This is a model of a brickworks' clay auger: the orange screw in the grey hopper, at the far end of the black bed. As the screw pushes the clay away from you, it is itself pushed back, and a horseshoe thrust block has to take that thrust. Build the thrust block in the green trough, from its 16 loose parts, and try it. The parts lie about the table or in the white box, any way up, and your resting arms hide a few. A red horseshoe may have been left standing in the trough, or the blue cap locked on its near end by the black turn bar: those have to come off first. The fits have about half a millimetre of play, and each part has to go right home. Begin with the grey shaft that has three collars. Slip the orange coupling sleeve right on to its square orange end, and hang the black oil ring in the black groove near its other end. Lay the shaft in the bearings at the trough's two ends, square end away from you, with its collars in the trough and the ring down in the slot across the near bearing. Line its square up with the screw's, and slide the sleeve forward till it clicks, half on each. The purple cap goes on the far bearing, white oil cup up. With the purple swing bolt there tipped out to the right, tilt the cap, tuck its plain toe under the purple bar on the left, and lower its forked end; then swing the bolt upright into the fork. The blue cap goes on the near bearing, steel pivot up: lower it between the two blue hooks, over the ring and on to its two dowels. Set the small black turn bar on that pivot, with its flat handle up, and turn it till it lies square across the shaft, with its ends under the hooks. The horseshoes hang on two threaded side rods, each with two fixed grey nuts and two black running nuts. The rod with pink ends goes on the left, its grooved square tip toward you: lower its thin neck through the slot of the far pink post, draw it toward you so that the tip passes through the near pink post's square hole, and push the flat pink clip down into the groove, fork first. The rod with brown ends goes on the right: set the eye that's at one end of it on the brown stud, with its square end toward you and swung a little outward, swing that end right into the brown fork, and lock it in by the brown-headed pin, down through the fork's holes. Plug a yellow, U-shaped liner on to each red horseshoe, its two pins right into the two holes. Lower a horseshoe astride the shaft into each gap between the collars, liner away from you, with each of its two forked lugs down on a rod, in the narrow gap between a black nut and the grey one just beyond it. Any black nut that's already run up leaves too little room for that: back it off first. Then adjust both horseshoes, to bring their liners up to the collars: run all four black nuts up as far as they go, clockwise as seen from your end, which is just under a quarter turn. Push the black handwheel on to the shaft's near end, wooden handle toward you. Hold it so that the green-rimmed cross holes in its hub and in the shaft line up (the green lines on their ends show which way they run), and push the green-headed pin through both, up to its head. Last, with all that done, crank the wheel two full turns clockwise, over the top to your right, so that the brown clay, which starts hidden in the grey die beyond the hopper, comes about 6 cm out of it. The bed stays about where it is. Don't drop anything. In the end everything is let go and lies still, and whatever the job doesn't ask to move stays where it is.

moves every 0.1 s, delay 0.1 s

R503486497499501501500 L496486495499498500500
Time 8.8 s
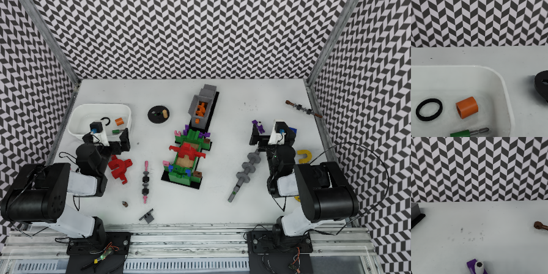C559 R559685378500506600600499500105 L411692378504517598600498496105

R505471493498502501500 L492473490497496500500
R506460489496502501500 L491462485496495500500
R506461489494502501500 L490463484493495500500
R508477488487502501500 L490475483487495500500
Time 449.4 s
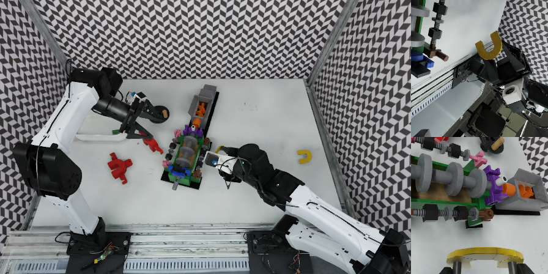C559 R507677343446551567532438572045 L463654352585549480553419526075

R463465517520497518490 L515501516490492499500
R468468514517497516490 L514502516493493499500
R469467514517497516490 L515504517493493499500
R471464513518497517490 L515506518493493499500
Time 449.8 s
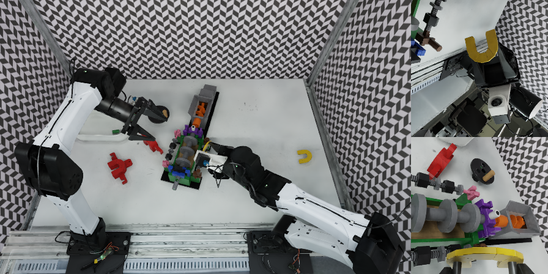C559 R499673346439536570536434566045 L465653351585548478553426542075

R469466511517496516490 L515507519494494499500
R477472508514497513490 L514508520498495499500
R481470507513498513490 L513509521502496498500
R483471506512498512490 L512508522505497498500
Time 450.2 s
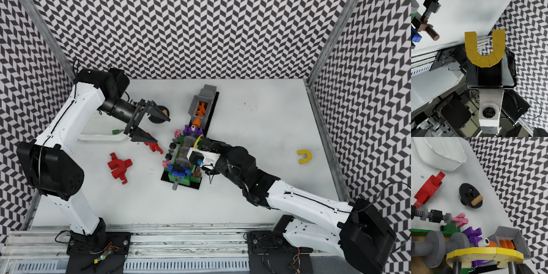C559 R492669348434523572540430559045 L467653350585547476552434554075

R484476506511498511490 L512508522507497498500
R486479505509498510490 L513506524509498497500
R487480504509498509490 L512506524511498497500
R487480503508498509490 L512505524512498497500
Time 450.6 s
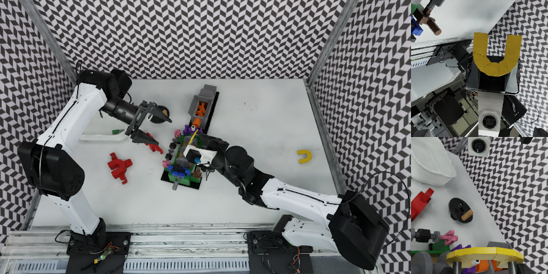C559 R489666351432514572544429555045 L468654349585547474552439559075

R487482502508498509490 L512506524512498497500
R487482501507497508490 L512505524512498497500
R489483500506498507490 L510503524514499496500
R492484499505498506490 L509503524515499496500
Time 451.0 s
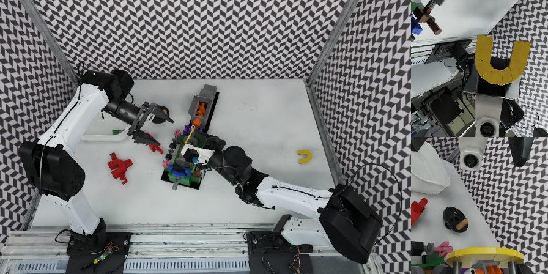C559 R487665352431508572546428552045 L469655349584547474552441562075

R493486499504498506490 L509503524515499496500
R494487499503499505490 L509502523515499496500
R494489499503499504490 L508501522515500496500
R495490499503499504490 L507500520514500496500
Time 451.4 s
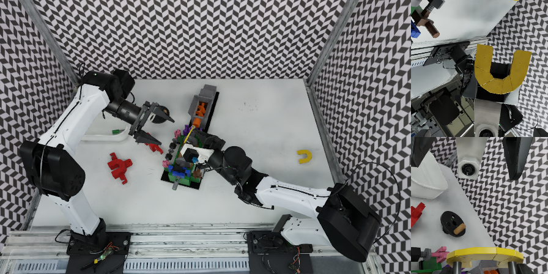C559 R486663351431506572547428551045 L470655351585547476551439561075

R496491500502499504490 L505500518513500496500
R498492501502499503490 L504500516511500497500
R498494501 L504500513509500497500
R499496500 L503500510507500498500
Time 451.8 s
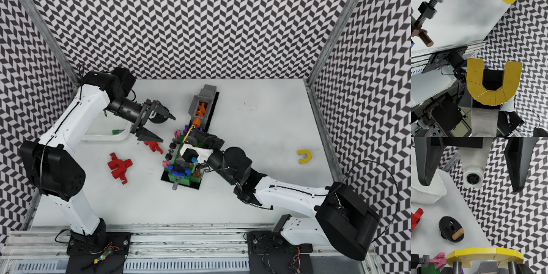C559 R485662351430503571548428550045 L470655353586547479550435557075

R499497501 L502500508505500499500
R500498501 L501500505503500499500
R500498501 L501500502
L500500501
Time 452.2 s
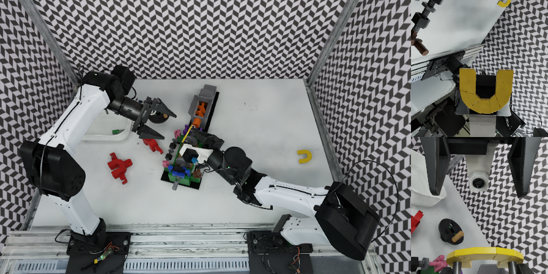C559 R485661351429503571548428550045 L471655355586547481549431554075

hold
hold
hold
hold
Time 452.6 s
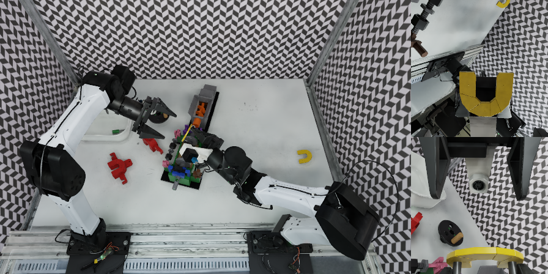C559 R485661351429502571548428550045 L471655355586547481549431553075

hold
L508504499503500501500
L516507498506499503500
L522510498507499503500
L521505501509498502500
L517501506509497501500
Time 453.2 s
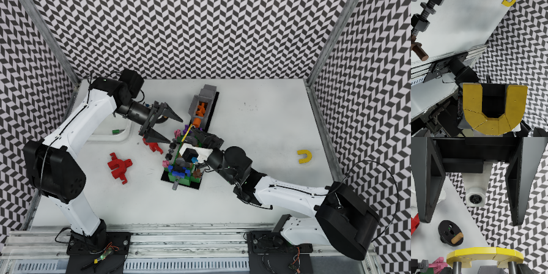C559 R485661351429502571548428550045 L477660352585548479551432552075

L509499509508496501500
L508500507507496501500
L507500505506497501500
L506499503505497501500
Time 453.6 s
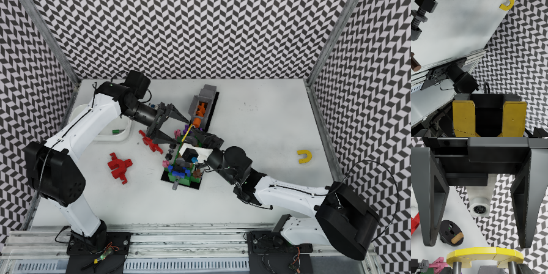C559 R485661351429502571548428550045 L481662353585549482551431551075

L505498503504498500500
L504499503503498500500
L505500503
L506501502502499500500
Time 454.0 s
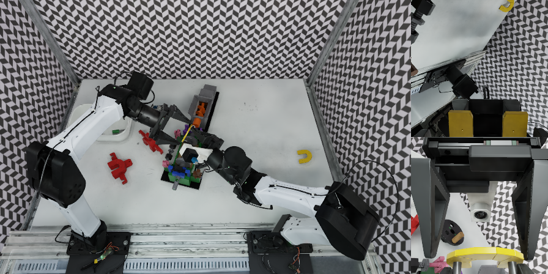C559 R485661351429503571548428551045 L483663354586549482550430551075

L505500502
L503499502
L501500503
L500500502
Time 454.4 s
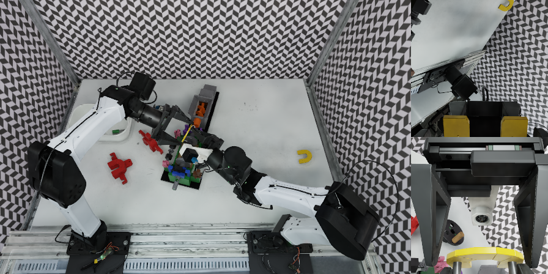C559 R485661351429503571548428551045 L484663354586548482550430551075

L500500502
L500500502
L500499502
hold
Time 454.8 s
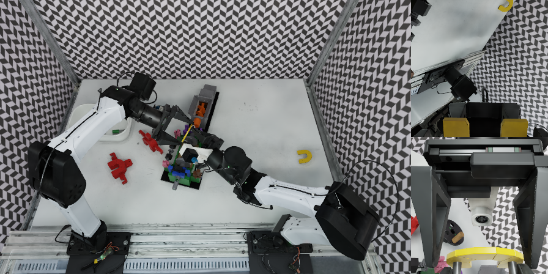C559 R485661351429503571548428551045 L484663354586548483550430551075

hold
hold
L499498499
L499498499
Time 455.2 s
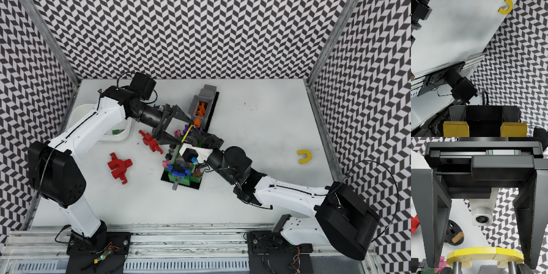C559 R485661351429503571548428551045 L484663354585549483550430551075

L500498499
hold
hold
hold
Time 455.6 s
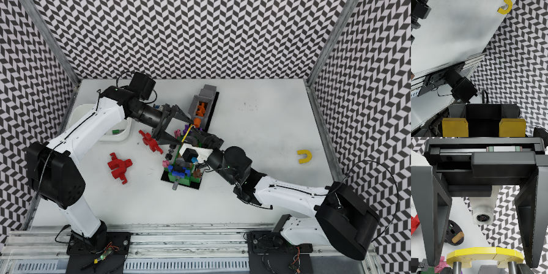C559 R485661351429503571548428551045 L484663354586549484550430551075

L500500500500500500460
L500500500500500499460
L500500500500500499460
L500500500500500500460
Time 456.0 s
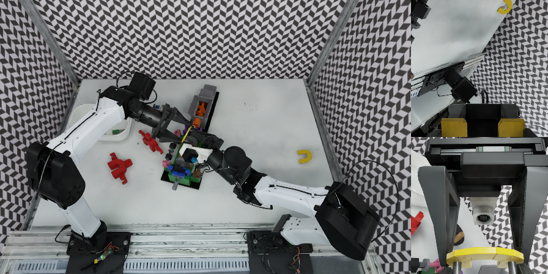C559 R485661351429503571548428551045 L484663354586549484550430551057

L500500500500500500460
hold
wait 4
R500499500500501500514
R500499500500500500514
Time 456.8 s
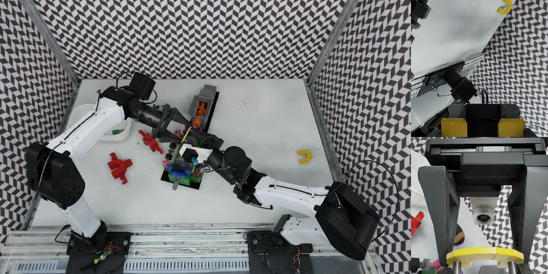C559 R485661351429503571548428551045 L484663354586549484550430551057

R500500500500500500513
hold
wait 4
R507499494
R512498489
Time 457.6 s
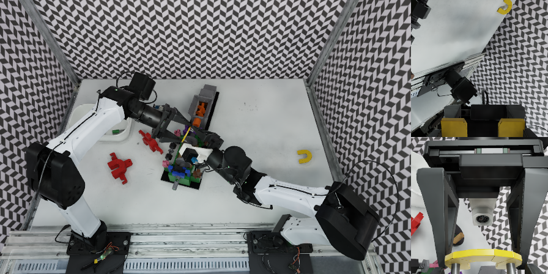C559 R485661351429502571548428551057 L484663354586549484550430551057

R515499485
R514505486
R511510489 L498501501
R508519491497501496500
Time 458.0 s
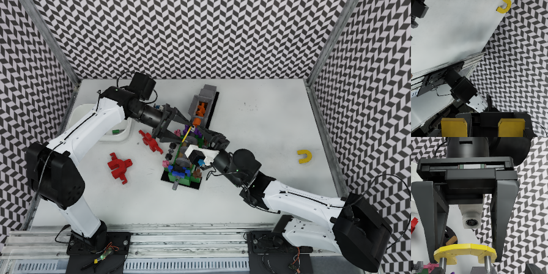C559 R490655347429497571551429548057 L484663354586549484550429550057

R507523491496501495500
R507521491496500496500
R507518491497500496500
R507517492497500496500
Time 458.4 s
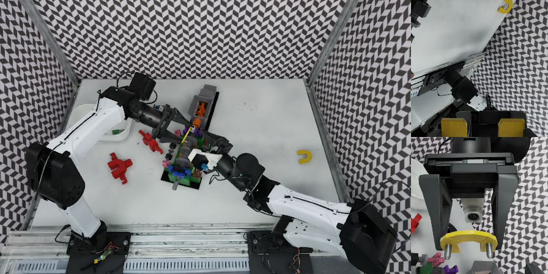C559 R492656344429498571551429549057 L484663354586549483550430551057

R505517494497500496500
R503518496496500496500
R501518497496500496500
R500518498496500496500
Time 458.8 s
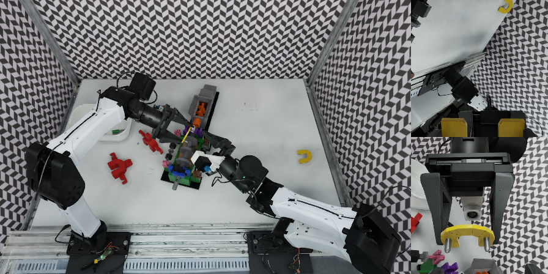C559 R492657344429498571550429549057 L484663354586549483550430550057

R500517498497500496500
R500516498497500496500
R500514498497500497500
R500509499
